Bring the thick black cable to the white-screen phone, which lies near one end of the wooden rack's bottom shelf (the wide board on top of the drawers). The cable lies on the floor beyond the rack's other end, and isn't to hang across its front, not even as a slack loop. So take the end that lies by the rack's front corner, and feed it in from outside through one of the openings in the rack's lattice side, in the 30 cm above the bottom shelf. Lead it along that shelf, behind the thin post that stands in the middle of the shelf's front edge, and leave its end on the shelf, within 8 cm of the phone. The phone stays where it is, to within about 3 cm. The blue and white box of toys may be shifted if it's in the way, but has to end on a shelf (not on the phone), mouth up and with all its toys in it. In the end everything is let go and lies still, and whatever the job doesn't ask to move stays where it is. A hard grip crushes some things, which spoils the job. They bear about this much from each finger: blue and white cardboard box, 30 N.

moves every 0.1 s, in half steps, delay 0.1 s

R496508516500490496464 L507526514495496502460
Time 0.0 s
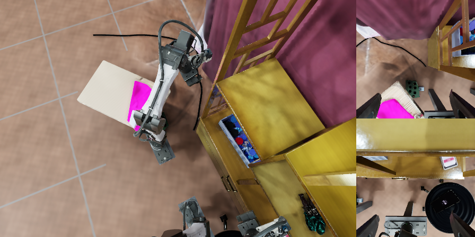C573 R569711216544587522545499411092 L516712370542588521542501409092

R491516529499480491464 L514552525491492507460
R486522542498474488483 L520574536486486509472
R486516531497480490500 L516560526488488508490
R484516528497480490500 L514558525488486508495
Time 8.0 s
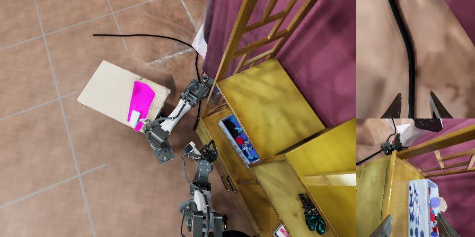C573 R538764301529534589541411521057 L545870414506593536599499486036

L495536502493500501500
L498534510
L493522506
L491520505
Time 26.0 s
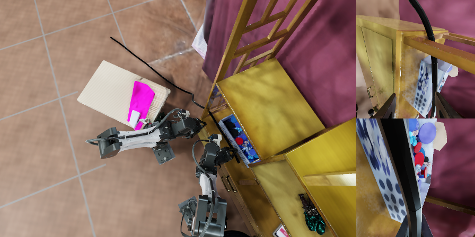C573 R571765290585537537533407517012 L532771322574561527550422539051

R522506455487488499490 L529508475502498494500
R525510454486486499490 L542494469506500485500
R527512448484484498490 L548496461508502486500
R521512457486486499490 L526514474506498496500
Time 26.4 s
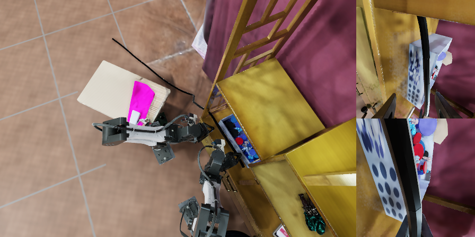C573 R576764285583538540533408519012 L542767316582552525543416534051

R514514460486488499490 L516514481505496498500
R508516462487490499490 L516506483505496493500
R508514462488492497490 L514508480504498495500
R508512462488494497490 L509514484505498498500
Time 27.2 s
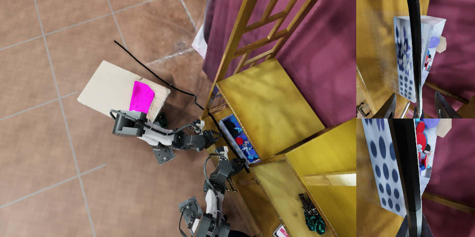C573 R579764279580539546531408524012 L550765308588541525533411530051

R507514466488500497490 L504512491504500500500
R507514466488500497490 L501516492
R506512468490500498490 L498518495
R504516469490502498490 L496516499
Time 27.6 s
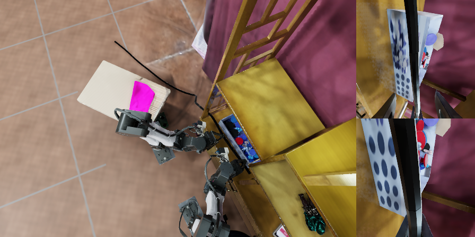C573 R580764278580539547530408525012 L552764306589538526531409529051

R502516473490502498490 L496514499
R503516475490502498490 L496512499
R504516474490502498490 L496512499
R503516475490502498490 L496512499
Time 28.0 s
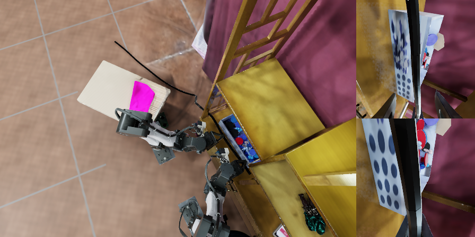C573 R580764277579539547530408525012 L552765306589539526531409529051

R504512480493502497490 L496512499
R503504486494502498490 L496510499
R502502490 L498506499
R502502494 L497504501
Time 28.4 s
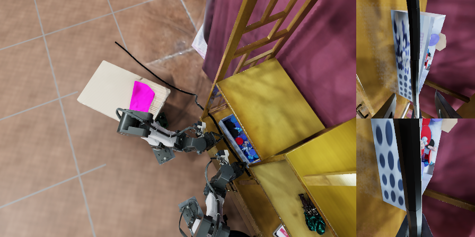C573 R580765275580539546530409528012 L552766306588540526532410528051

R500504496 L497504501
R500504496
R500504496
R501504496
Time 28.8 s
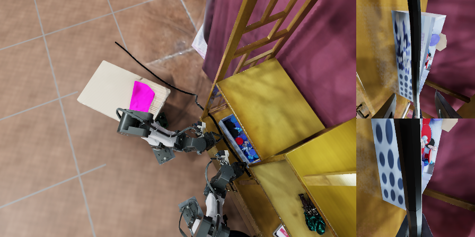C573 R580765275580540545529409528012 L551766306588540526533410528051

hold
hold
hold
hold
L517506507504498491489
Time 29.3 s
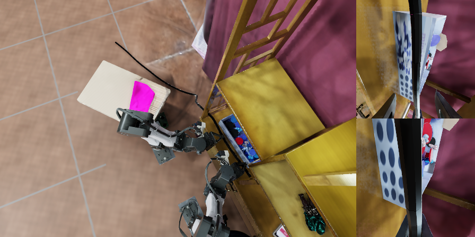C573 R580765274580540545529409529012 L551766306588540526533410528051

L529510514508496486489
L529526518512496492493
L514524519513496501500
L513518520513496501500
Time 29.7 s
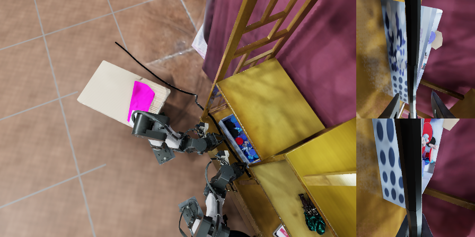C573 R580765274580540544529409529012 L556767306591532527524407528040

L516506519510496496500
L515510521510496496500
L516510519510496497500
L515508517510496497500
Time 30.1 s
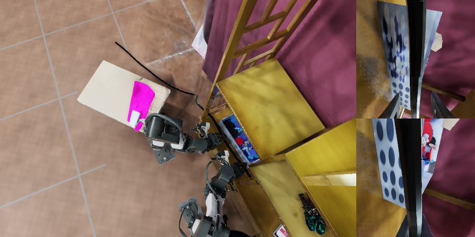C573 R580765274580540544529409529012 L558769308592527529520405525040

L517506516510496496500
L521502517511496494500
L517502516510496497500
L515496512507498499500
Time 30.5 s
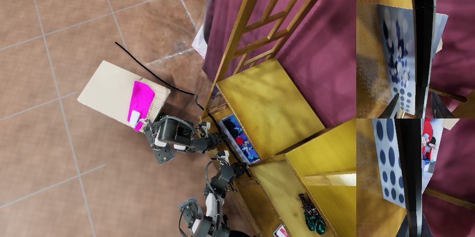C573 R580765274580540544530409529012 L560771309592525530519404522040

L515488510504498495500
L515486510504498495500
L514488508
L514488508503498497460
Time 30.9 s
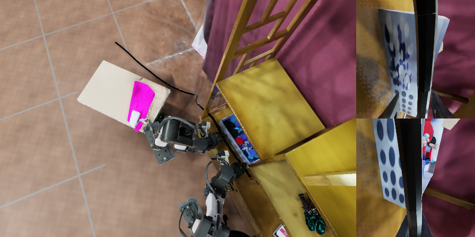C573 R580766274580540544530409529012 L560771310592525531518404521040

L511492504503500499460
L506496502501500498483
L503496503500500500488
L503498503500500500488
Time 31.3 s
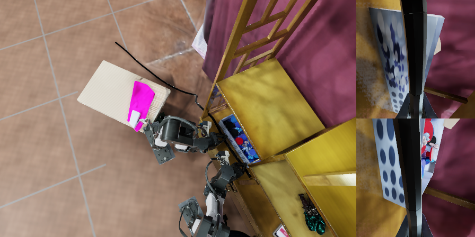C573 R580766274580540544530409529012 L561771310592523531518404520012

L504496501501498498488
R499498504 L501496503
hold
R499498504
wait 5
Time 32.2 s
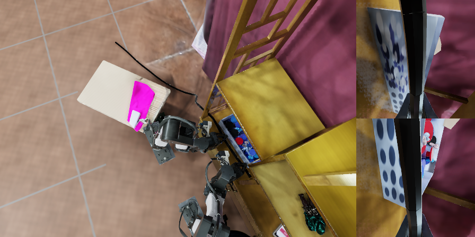C573 R580766274580540544530409529012 L561771310592524531518404520012

hold
hold
hold
hold
R499498502500498500531
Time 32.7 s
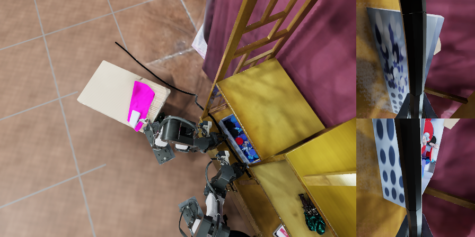C573 R580766274581540544530409529012 L562770310592523531517404520012

R499498502500498500531
R499498504500498500521
R498498506 L500506489499506504490
R499498504 L501506487499508504490
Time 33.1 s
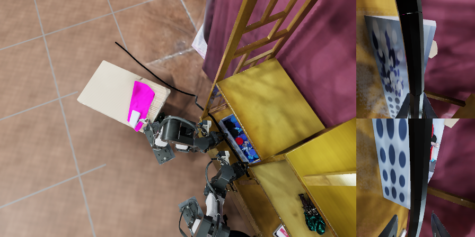C573 R581766274581540543530409529042 L561769312591522535515403520012

R499498504 L501506487497508503490
R473486491502498501510 L500502489497502501490
R449476477502496501510 L499502491497496501490
R433460467504498500505 L500498496498490499490
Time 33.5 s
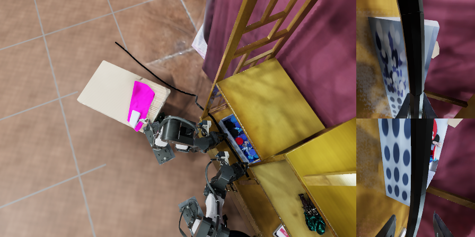C573 R579766272580542543530410531049 L561771312591523535517403520012

R449470471507502499500 L501494496497490497490
R456490459503498508500 L501490498496486494490
R455512441497492518500 L501490498496484494490
R451514444499488519500 L500490500496484494490
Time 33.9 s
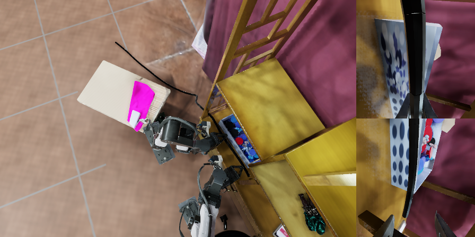C573 R570761266579544543531411534051 L561771312588525540518404520012

R458514449503486525500 L501490498496488494490
R465530441496484531500 L501490498496492494490
R472534446498484532500 L501490496496494494490
R490526451499488530500 L501492496496496494490
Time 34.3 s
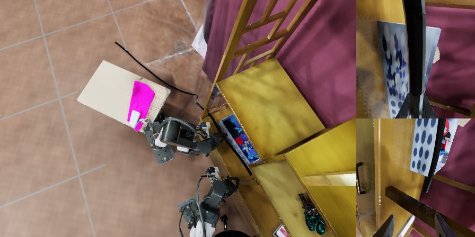C573 R566762253572555543540417538051 L561771312586524544516404521012

R505526450496490531500 L500492496498498495490
R515518446496492531500 L500494496
R506504479500486522500 L501494496
R522482500509480514500 L501494496
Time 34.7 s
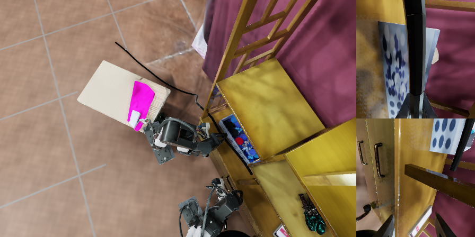C573 R569768239564568536556426538051 L561771312586524546515403521012

R541476499510482513500 L501496496
R558480489509486516500 L501496496
R541478506510482508500 L501498496
R546476510513480505500 L508498475501500498490
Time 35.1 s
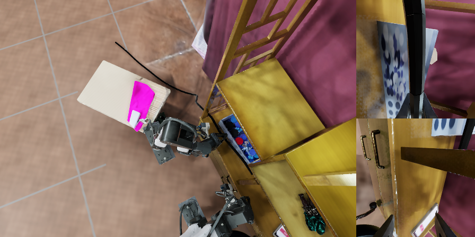C573 R576767233558574535564433537051 L561770312586523546514403522012

R558476501516482504500 L511498455503496499490
R578470494518484503500 L517498440503494497490
R554478504516482502500 L514502458501494496490
R553478506517480500500 L519508464503492499490
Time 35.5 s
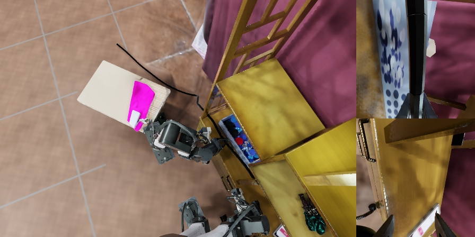C573 R586767229552576539568436534051 L563768305586520547511403521012

R566476503520482499500 L524510460502494501490
R582476494521486502500 L534506442503496499490
R560478500518486498500 L527504453
R532480511515486495500 L531508450503498499490
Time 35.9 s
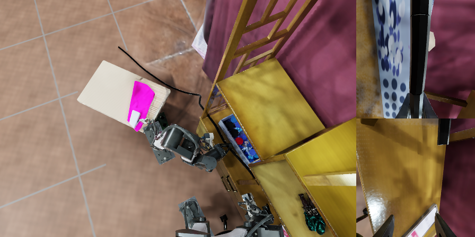C573 R597766226548575545570436532051 L566768298585517550508402519012

R510484517510488496500 L536512443504496500490
R507486516509490495500 L536512443
R507488514508492497500 L536512441503498499490
R508488512508494497500 L537512444503498499490
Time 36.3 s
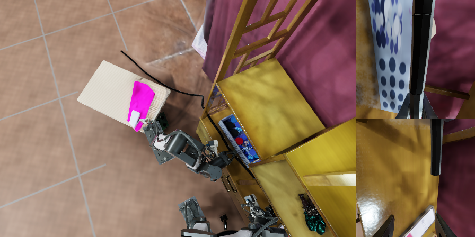C573 R598765226547574548569435532051 L572767290584515552506402518012

R508488512506494496500 L537516444503498499490
R507490509505496498500 L524516462
R504494506 L519520473503500503490
R503498503 L520522478502502505490
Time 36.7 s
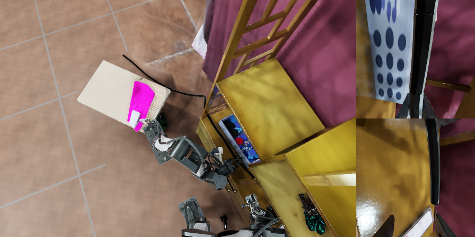C573 R599764227547572551567433532051 L577767282584512553503402517012

L523522470502506505490
L523520468500508504490
L520520471500508504490
L519522475500508504490
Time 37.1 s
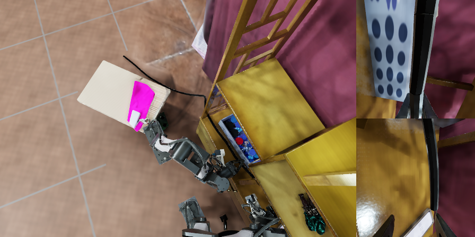C573 R599764228547572552567433532051 L579767279584512553503401517012

L519524475500508504490
L519524475502508505490
L517524474501508507490
L513522477501508507490
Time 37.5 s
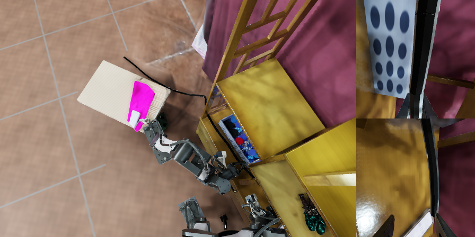C573 R599764228547572552567433532051 L581768277585512552503402517012

L511522483502508505490
L509522488500506504490
L509522488502506505490
L508520490502506505490
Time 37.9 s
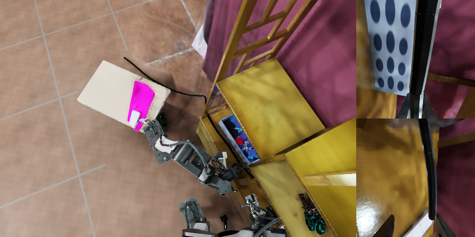C573 R599764228547572552567433532051 L581768276585512552503402517012

L508520490502506505490
L506518490500506504490
L505510493
L504504495
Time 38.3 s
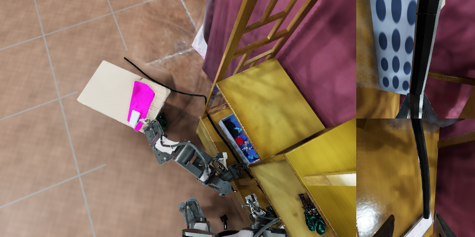C573 R599764228547572552567433532051 L582770275585513550505402517012

L503502499
hold
hold
hold
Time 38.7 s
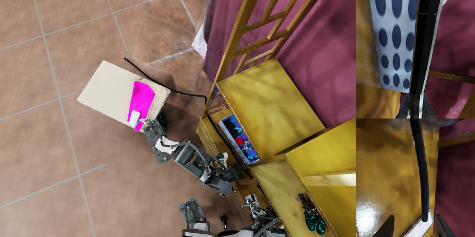C573 R599764228547572552567433532051 L582770274586513549506402517012

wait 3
R513504510501500487491
R525512519504500474491
R513514516506502481495
R491530522507500492500
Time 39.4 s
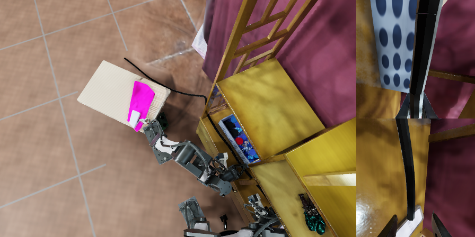C573 R606762228557564552557424531043 L582770274586514549506402517012

R483542526508500497500
R480554524507500499500
R465564516506502511500
R465566512505502515500
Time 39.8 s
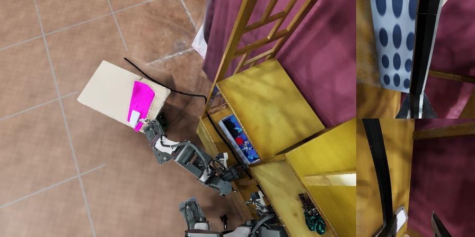C573 R611760231566553554544415530043 L583770274586514549506402517012

R470560512504502510500
R471560512503502508500
R467564513503502510500
R468564511503502510500
